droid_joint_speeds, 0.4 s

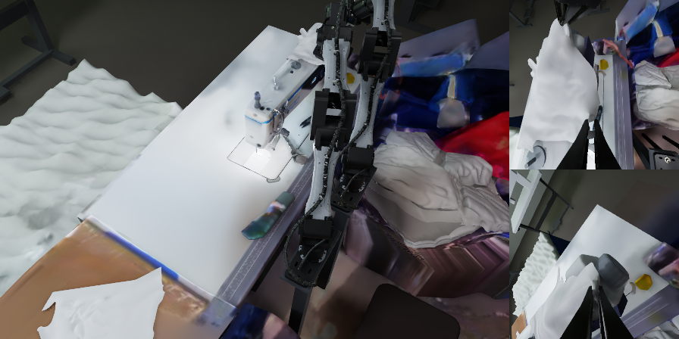R joints -69 125 134 -75 -38 -8, 273 -555 249, 69 -9 -72, -59 -64 -49, 9. L joints -65 118 124 -55 6 24, 209 -365 250, 17 -63 -76, -98 -5 -19, 9. Camera -152 687 1097, 32 -52 -79, -85 -52 0

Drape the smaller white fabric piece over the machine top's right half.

[-0.01, 0.00, 0.00, 0.00, -0.01, 0.00, 1.00, 0.00, 0.00, 0.01, -0.01, 0.00, 0.00, 1.00]
